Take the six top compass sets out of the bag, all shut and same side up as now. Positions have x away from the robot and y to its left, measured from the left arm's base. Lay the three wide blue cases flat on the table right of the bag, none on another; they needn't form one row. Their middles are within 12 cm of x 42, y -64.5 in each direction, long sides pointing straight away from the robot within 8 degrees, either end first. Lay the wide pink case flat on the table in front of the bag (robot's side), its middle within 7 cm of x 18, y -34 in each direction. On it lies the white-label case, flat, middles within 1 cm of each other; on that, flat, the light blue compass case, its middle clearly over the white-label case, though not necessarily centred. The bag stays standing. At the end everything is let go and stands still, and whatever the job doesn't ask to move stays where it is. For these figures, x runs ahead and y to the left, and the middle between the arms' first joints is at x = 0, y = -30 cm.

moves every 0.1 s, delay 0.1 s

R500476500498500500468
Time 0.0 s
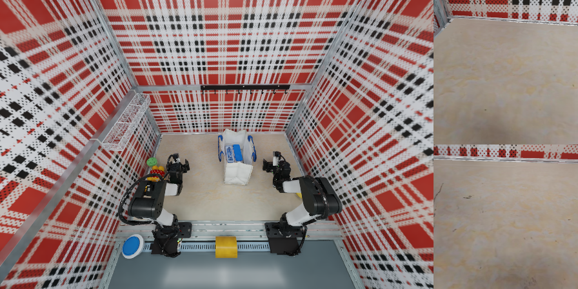C551 R591700380500535594600499501092 L433698376480532593598503520092

R500453500496500500468
R500428501495499500483
R500420502495499501500
R498437496488499501500
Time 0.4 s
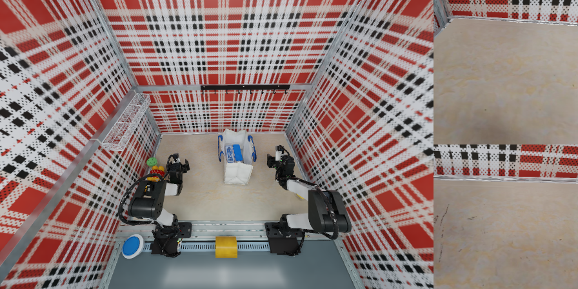C551 R591681382500533595600499501060 L433698376480532593598503520092

R496455491482499501500
R486460488480499501500
R477455486481499501500
R462458484480499501500
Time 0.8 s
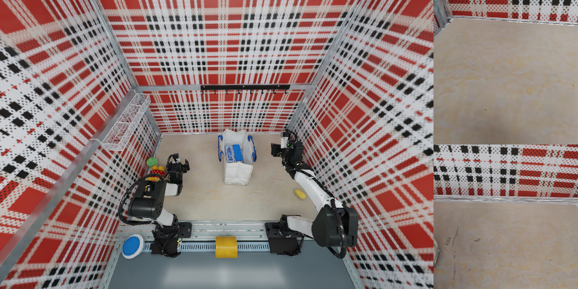C551 R589659383498540592600499502060 L433698376480532593598503520092

R454465483477500501500
R455487485476501501500
R461504485476503500500
R468512483478505499500
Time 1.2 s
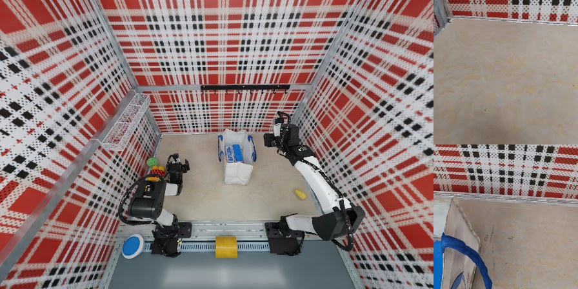C551 R571642382491552585600502509060 L433698376480532593598503520092

R481510486483505498500
R479502488487505499500
R475499490489505499500
R466495492489504500500
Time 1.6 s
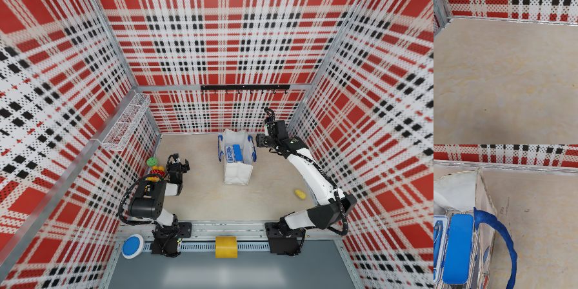C551 R561644378492565575600503508060 L433698376480532593598503520092

R473498492491503500500
R476501492490504499500
R475503490489504499500
R469500493489504499500
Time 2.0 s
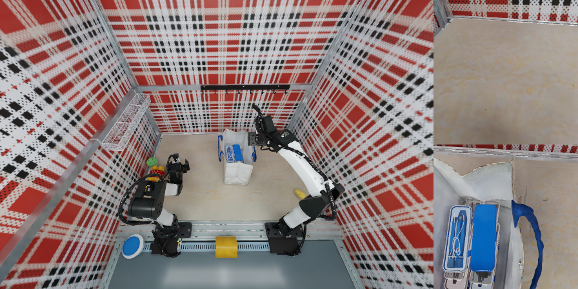C551 R549642377491572569600504508060 L433698376480532593598503520092

R474503492490503499500
R482511491490503498500
R489515491490503497500
R489514492491503498500
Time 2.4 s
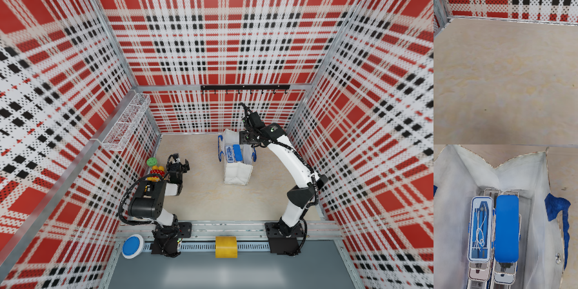C551 R538643376490578562600506508060 L433698376480532593598503520092

R488511494493502498500
R491510495494502499500
R493507496495501499500
R494506496496501499500
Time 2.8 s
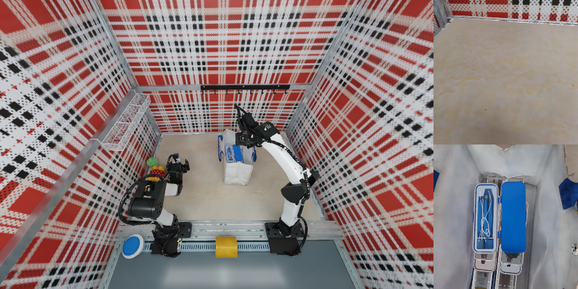C551 R534646375492582557600505507060 L433698376480532593598503520092

R492506496496501500500
R491507496496500500500
R491506497496500500500
R493505497496500500500
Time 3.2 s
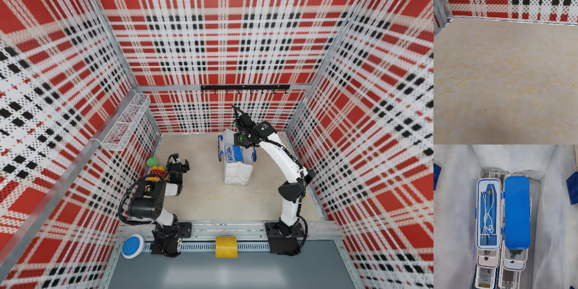C551 R532648375492583555600505506060 L433698376480532593598503520092

R496503497
R498503496
R499502497
R498501498
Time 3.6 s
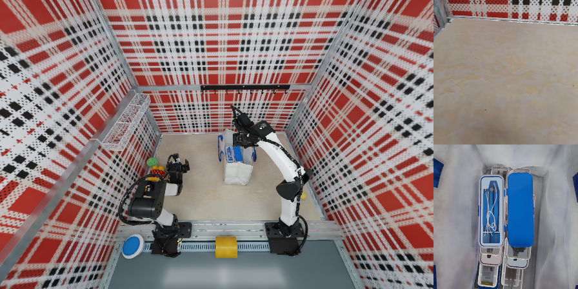C551 R531649375492584553600506506060 L433698376480532593598503520092

R498501498
R498501498
R499502498
hold
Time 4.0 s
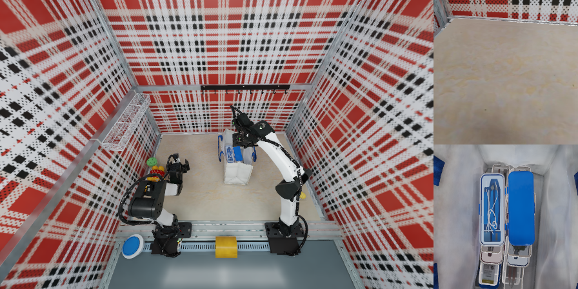C551 R531649374492585553600506506060 L433698376480532593598503520092

hold
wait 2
R499515505499500499500
R499529510497500497500
R498538513496500497500
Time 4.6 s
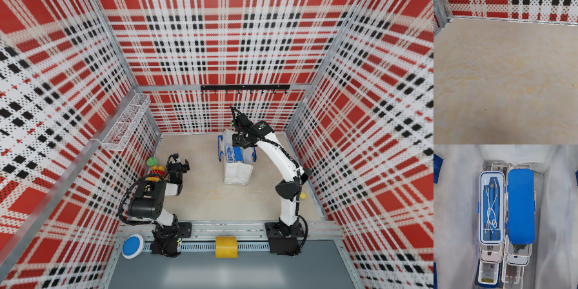C551 R531651374493586551600504506060 L433698376480532593598503520092

R498536517496500498500
R496537520497499499500
R498538521497499498500
R501542521497499498500
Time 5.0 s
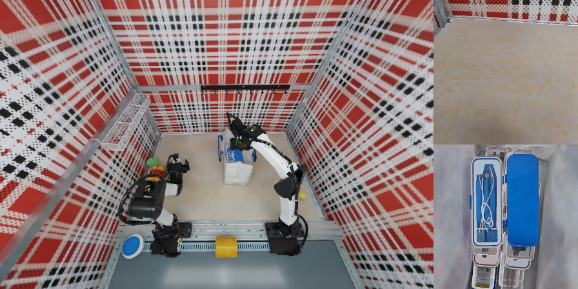C551 R530664377497589545600501505060 L433698376480532593598503520092

R501541523498499499500
R502538523499499499500
R504537525
R505534524
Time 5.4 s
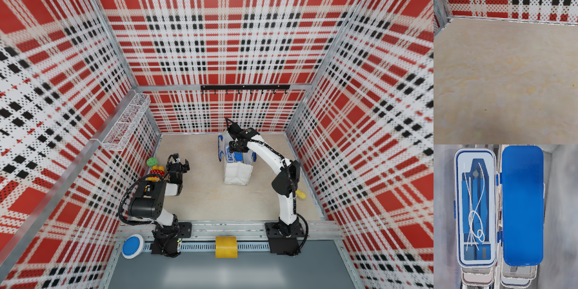C551 R530677382499591541600499504060 L433698376480532593598503520092

R506530522502498501500
R505524520503498501500
R503514515503498501500
R503513512503498501500
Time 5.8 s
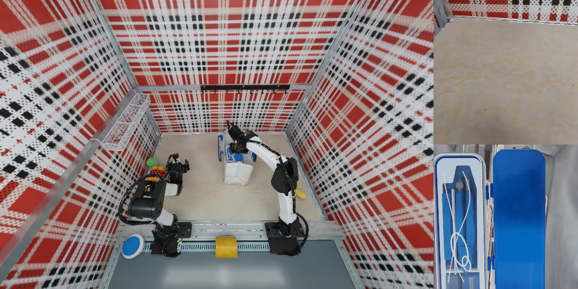C551 R532686387499592540600499504060 L433698376480532593598503520092

R504513510
R506515508
R507511507
R506509507
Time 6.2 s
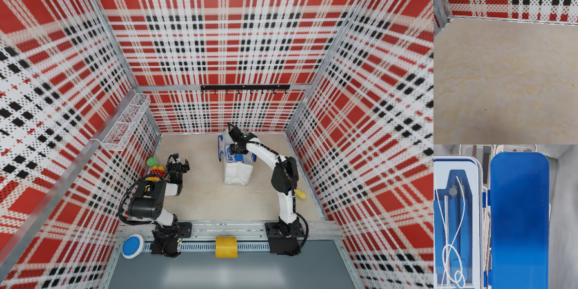C551 R533690388498591541600499505060 L433698376480532593598503520092

R506509507
R506508506
R506507506
R505505505
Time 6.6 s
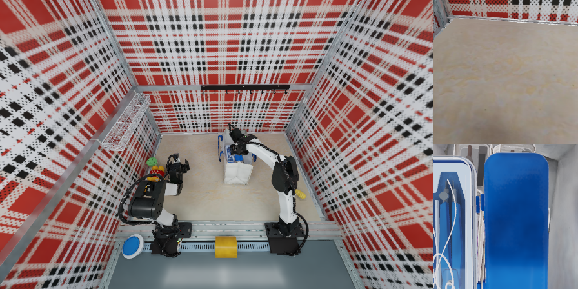C551 R534693389498591541600500505060 L433698376480532593598503520092

R504503504
R504501503
R504502503
R504502502
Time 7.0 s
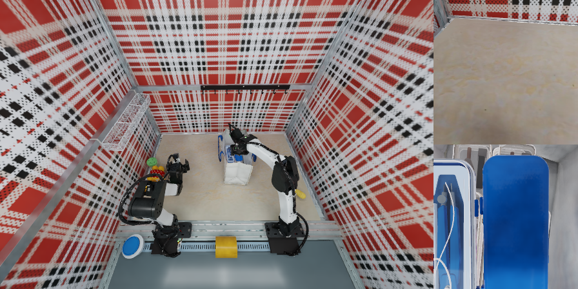C551 R534693390498591542600500505060 L433698376480532593598503520092

R504501502
R502499501
R500498501
R500497500
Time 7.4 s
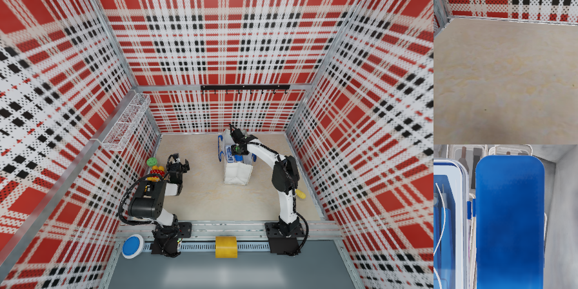C551 R535694390498591542600499506060 L433698376480532593598503520092

R500497500
R500497500
R500497499
R500497499
R500497499
R500497499
R500498500
R503502501
R506506503
R506506503
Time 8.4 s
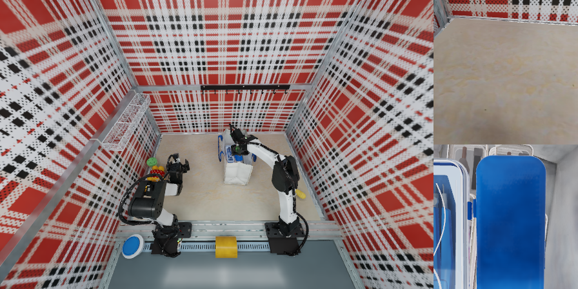C551 R535695390498591542600499506060 L433698376480532593598503520092

R504505505
R500504505
R498506505
R499506504
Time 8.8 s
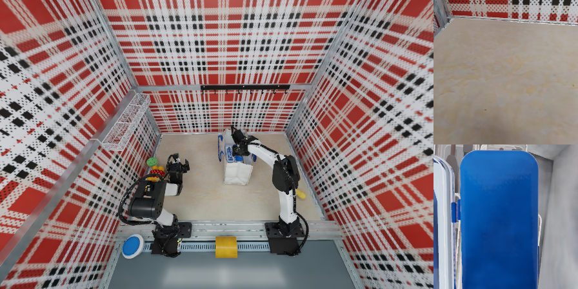C551 R537698391498591541600499506060 L433698376480532593598503520092

R500507504
R501509504
R502509504
R501507504
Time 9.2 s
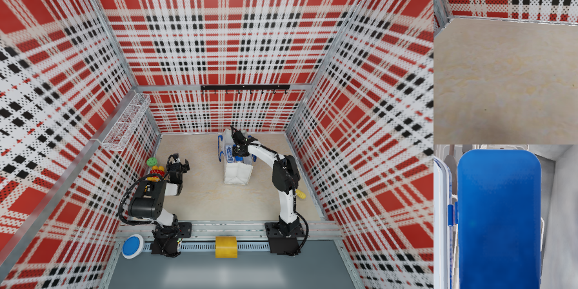C551 R537699391498591542600500506060 L433698376480532593598503520092

R500505504
R500504503
R500504502
R500505502
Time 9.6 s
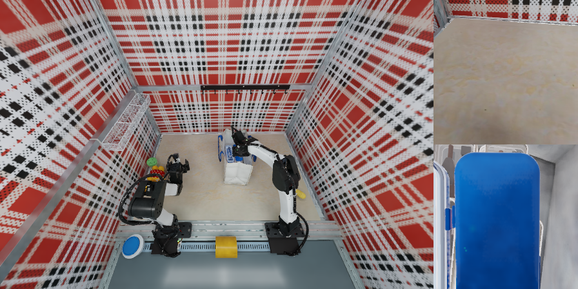C551 R537700392497590543600500506060 L433698376480532593598503520092

R500505501
R500505501
R500505501
R500505500
R500505500
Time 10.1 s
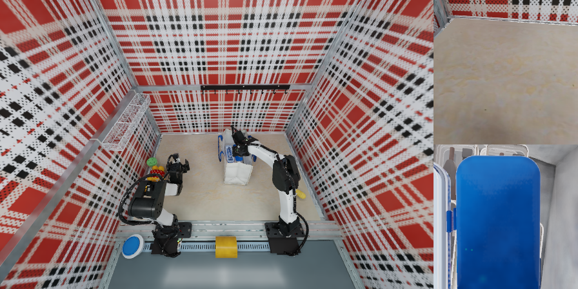C551 R537700392497590543600500506060 L433698376480532593598503520092

R500505500
R500505500
R500504500
R500503500
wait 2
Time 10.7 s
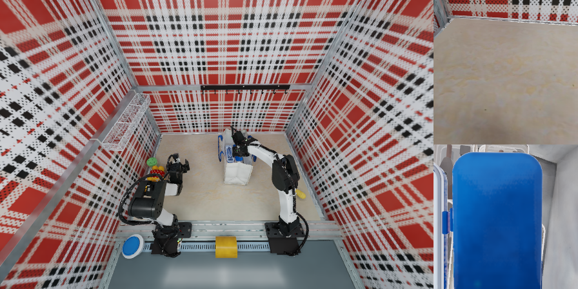C551 R537701392498591542600500506060 L433698376480532593598503520092

hold
hold
R500499500500501500481
R500499500500501500481
R500499500500501500489
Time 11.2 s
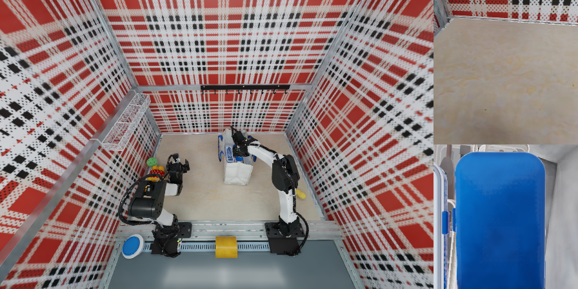C551 R537701392498591542600500506052 L433698376480532593598503520092

R500499500500501500490
R500499500500500500490
R500499500500500500490
R500492497
R499484494
R498477492
R497470491
R498472494
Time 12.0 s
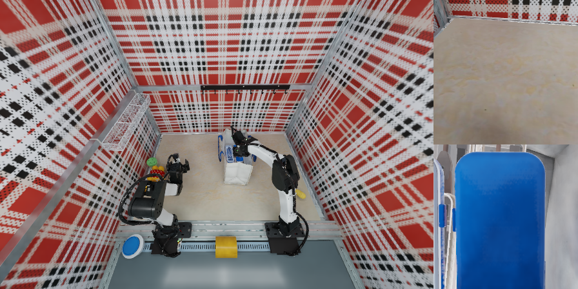C551 R537700391499592540600499506052 L433698376480532593598503520092

R497476495
R498479496503500501490
R498479498504501501490
R497478499504500502490
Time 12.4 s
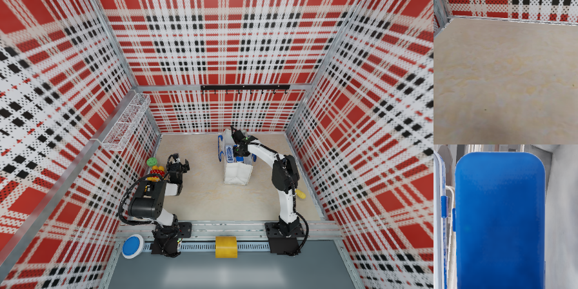C551 R538699390500592538600498506052 L433698376480532593598503520092

R497478500505500502490
R497479501505500502490
R498482502504500502490
R499489502
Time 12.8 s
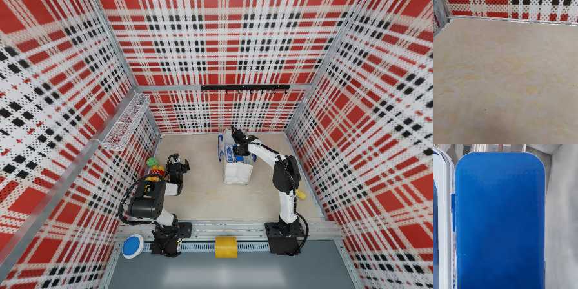C551 R537695389498591541600499506052 L433698376480532593598503520092

R501498501
R502504499
R502505499
R501505499
R501505499
R501505499
R501505499
R501505499
R501504499
R501504499
R501504500
R501504500
R500503500
R500502500
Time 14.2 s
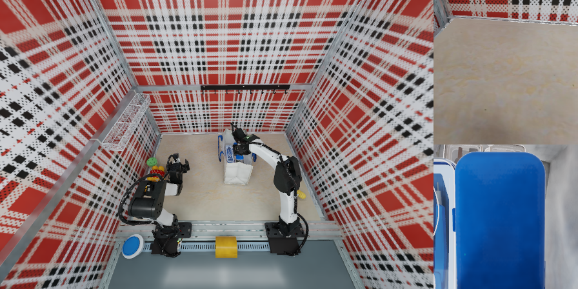C551 R537693390498591542600500506052 L433698376480532593598503520092

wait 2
R494481492
R488460483
R487438480
R487424480503501501490
R500422482506502503490
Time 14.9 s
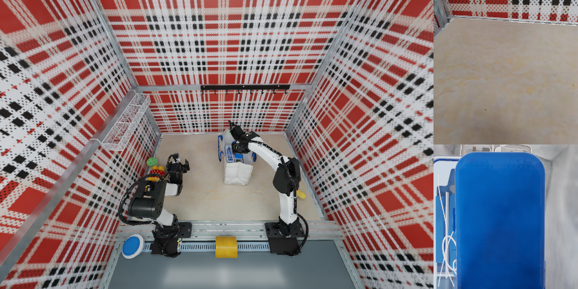C551 R533682387497590543600500507052 L433698376480532593598503520092

R513427483508503504490
R524430485510502506490
R527423490514502508490
R539424495515502509490
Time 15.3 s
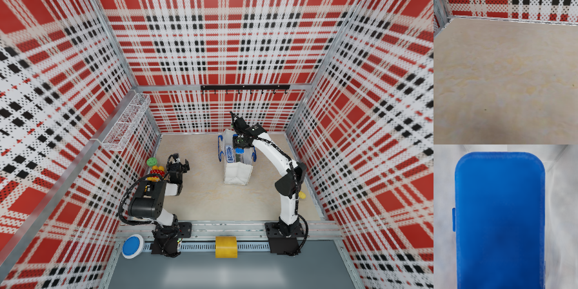C551 R534663383494587549600504506052 L433698376480532593598503520092

R548429497515501508490
R551452496508499503490
R547472495502498500490
R541487494496496497490
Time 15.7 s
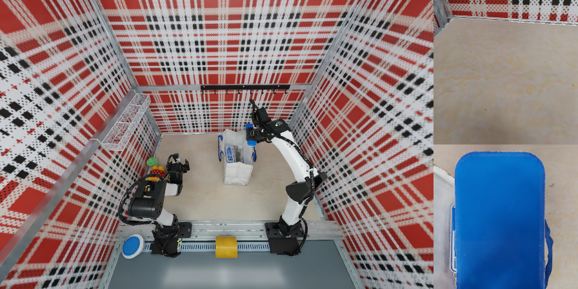C551 R550644383492580560600509500052 L433698376480532593598503520092

R524493495496495498490
R525496495497495498490
R528505496496495498490
R535510495495496497490
